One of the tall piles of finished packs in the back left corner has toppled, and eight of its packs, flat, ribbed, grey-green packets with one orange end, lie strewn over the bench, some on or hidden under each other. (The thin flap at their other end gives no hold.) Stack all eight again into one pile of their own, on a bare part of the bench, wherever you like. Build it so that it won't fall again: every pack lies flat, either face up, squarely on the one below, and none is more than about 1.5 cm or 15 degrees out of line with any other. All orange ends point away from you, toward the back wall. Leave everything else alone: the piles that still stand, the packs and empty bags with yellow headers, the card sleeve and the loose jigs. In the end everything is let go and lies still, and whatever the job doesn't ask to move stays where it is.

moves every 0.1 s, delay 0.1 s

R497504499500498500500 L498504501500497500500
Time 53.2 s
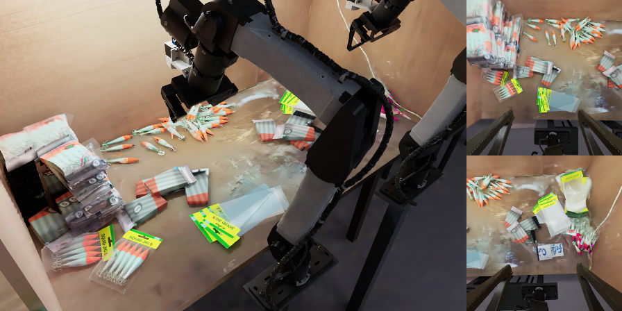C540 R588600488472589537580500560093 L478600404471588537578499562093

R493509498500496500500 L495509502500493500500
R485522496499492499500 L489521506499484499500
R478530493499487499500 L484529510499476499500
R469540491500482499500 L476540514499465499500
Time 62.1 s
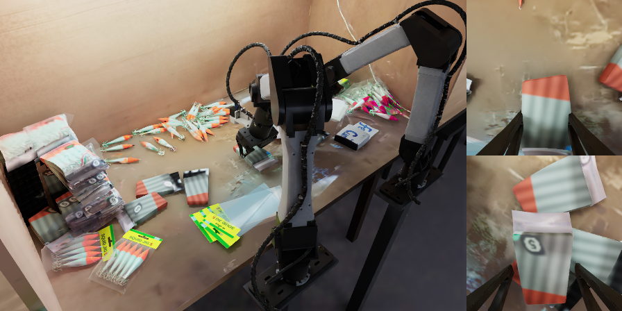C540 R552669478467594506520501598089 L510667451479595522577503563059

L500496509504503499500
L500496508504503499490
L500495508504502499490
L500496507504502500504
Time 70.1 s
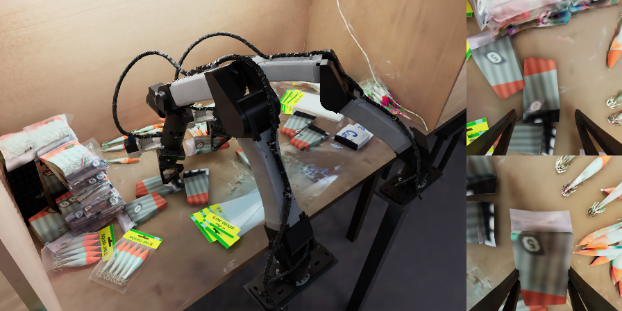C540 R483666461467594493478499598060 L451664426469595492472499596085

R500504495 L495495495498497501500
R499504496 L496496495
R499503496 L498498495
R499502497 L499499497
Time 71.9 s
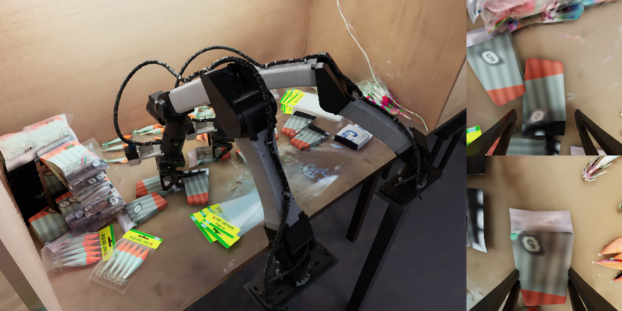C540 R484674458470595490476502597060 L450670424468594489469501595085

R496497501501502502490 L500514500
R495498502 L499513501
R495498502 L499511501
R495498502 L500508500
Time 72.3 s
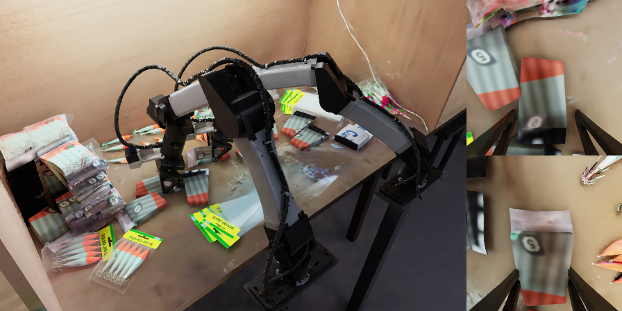C540 R482674458468594491476501597060 L450673425468594489469501595085

R498501502 L500505500
R500503501 L500503500
R500503501 L500503500
R500503501 L501503499
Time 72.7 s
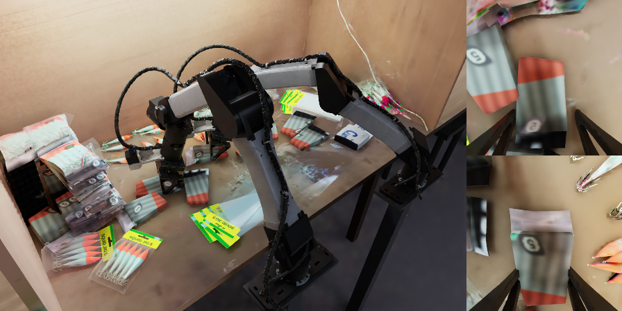C540 R482673458468594491476501597060 L449673425468594489469500595085

R500503501 L502504498
L502503498
L501501499
R500499502
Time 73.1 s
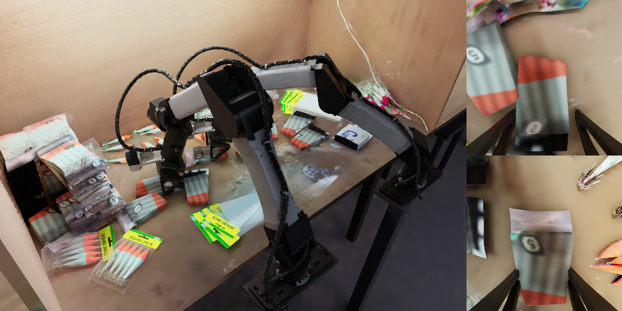C540 R482674458468594491477502597060 L450674425468594489469500595085

R500499502
hold
hold
hold
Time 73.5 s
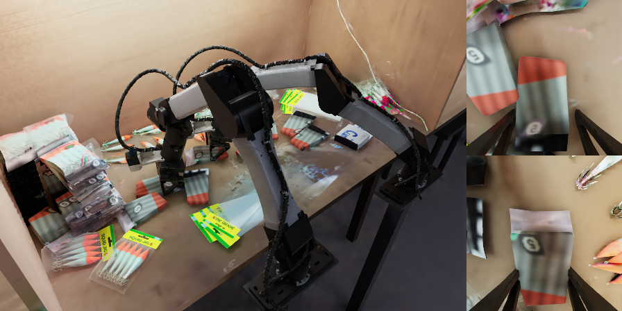C540 R482674458468594492478501597060 L450674424468594489469500595085

hold
R501500502500500500530 L502500501
R501499504500501500530 L503500503
R501499504500501500519 L502500502501500500471
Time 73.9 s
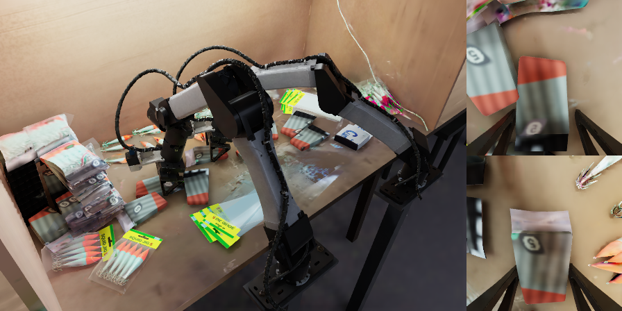C540 R482674459468594492478501597079 L450674424468594489469500595085

R501499504 L502500502501501500471
R502491503 L502500502501501500484
R502483503 L503500502501501500490
R502481503 L503497502500500500490
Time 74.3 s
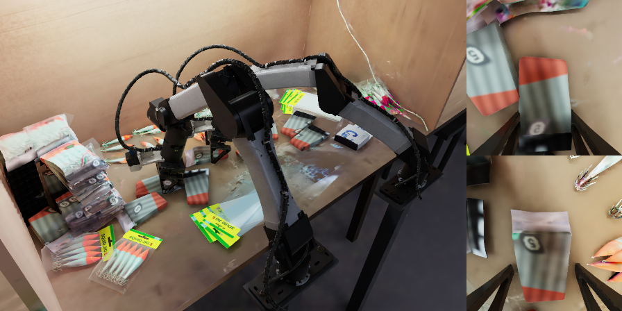C540 R482672459468594492478501597088 L450674424468594489469500595066

R503485502501501500500 L503493501500500500490
R506487501501501500500 L503484501
R508482501501502501500 L501474501
R513468504502504503500 L502461501
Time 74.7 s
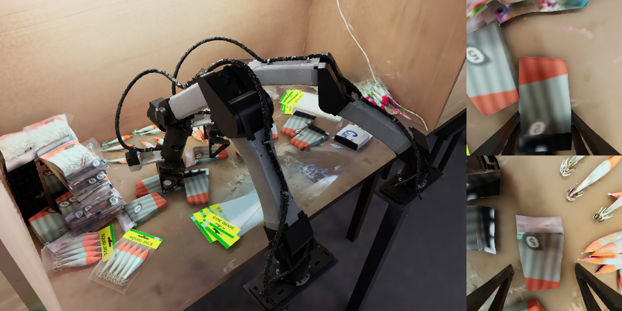C540 R482669459468594493478500598088 L450674424469594488469502595066

R517451507503507506500 L501449502
R528438512503511509500 L508441506503505502490
R536435516503515510500 L517439507503509502490
R548440521502519509500 L537445509502518501490
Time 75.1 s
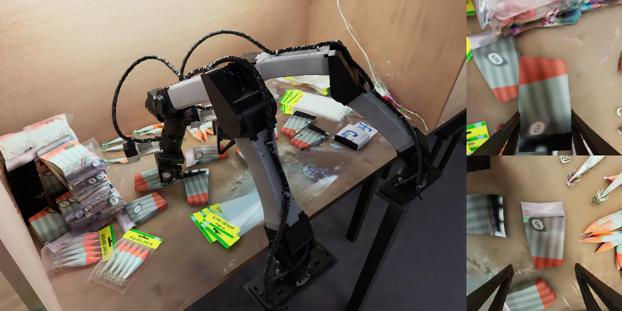C540 R490662458468595495484500599088 L451665424469594488470502595066

R553446526502521509500 L551451513502525501490
R557452526502522508500 L564464515501532500490
R558454524502522507500 L571476514500535499490
R558454522502522507500 L572490515500537499490
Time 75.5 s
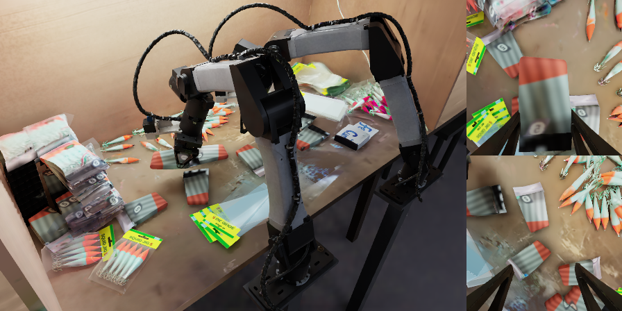C540 R511646465464593504506499600088 L469652428466594498499502600066

R560455521501522506500 L571498517502537499490
R563457521501522505500 L570504520503537500490
R566460519500522504500 L568505524505537500490
R569463517500522503500 L568507526506537500490
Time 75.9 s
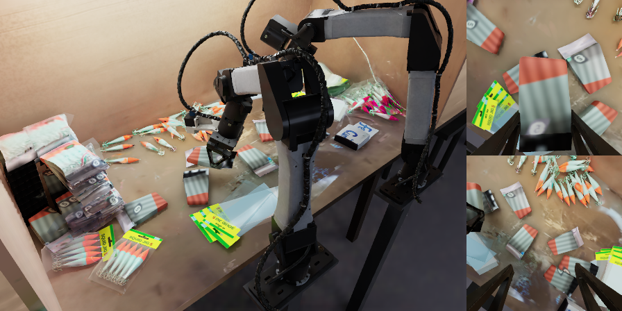C540 R526634471461591512526499597088 L490655430469595505533506594066

R571465515500521502500 L567507526507537500490
R566469513500519501500 L562505525508534500490
R560473511499518500500 L557503525508531499490
R546483505499513499500 L542498522508523499490
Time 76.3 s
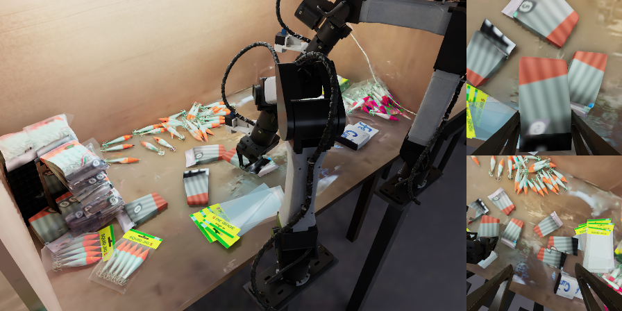C540 R546622478461590521546500589088 L512662434474595515565506575066

R534489502499509499500 L530495519507517499490
R520493499500505500500 L517493514506510499490
R513494498 L509492511506506498490
R508495498 L506492509505503498490
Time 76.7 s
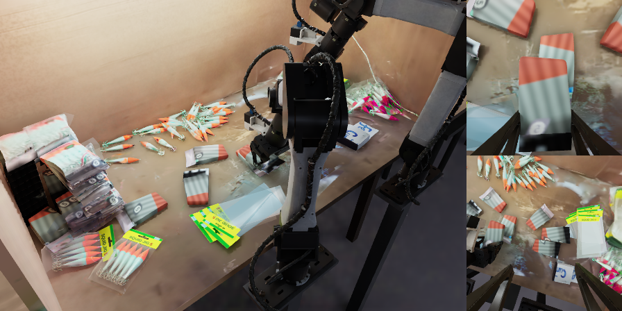C540 R554619479464591522554500584088 L520663438477595522577504564066

R507495499 L505492507504503498490
R507494499 L505491508504502498490
R507495499 L504491507504502498490
R506496499 L504491507504502499490
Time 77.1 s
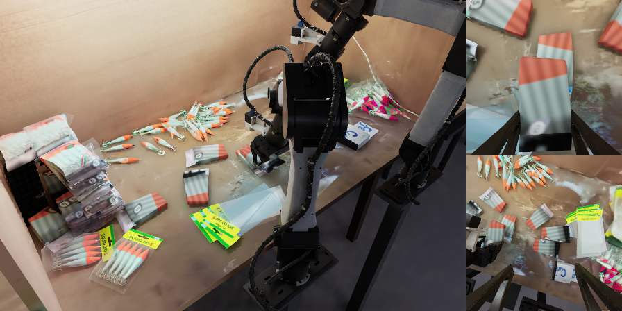C540 R555618479464590523554500584088 L521663438478595522578504563066

R504499500 L503492507504501499490
R501502501 L502493506503501500490
R500503501 L501495504
L501497503
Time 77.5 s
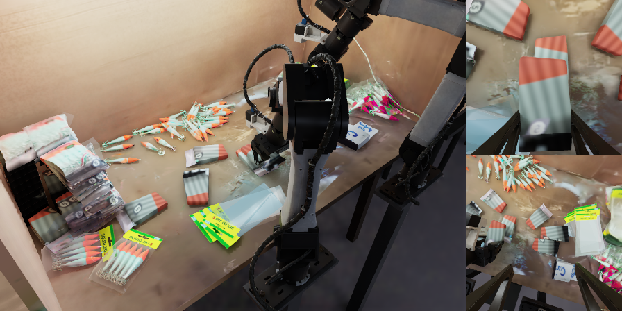C540 R556617479463590524555500584088 L521662439479595525578501562066

L500497503
L500498502
L500499501
hold
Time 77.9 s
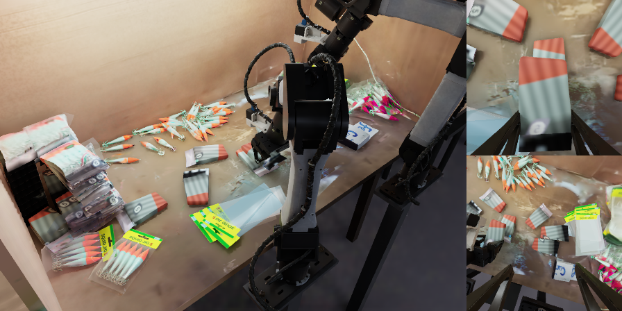C540 R556618479464590524555500584088 L521662440479594525579501562066

hold
L496501502
L493503503
L488507511500501500490
L485511518500502500490
L483516521
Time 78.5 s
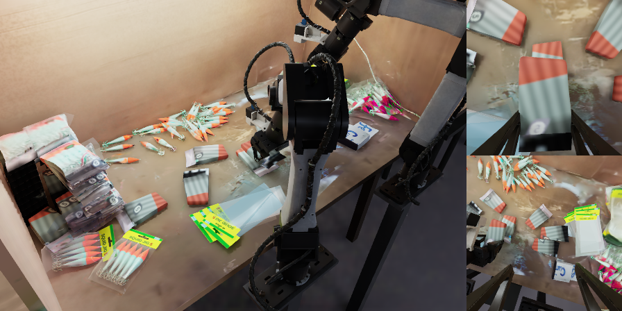C540 R556617479463590524555500584088 L520661441479594527579500561066

L486521520498503500490
L491522511498503499490
L495520506
L496517504
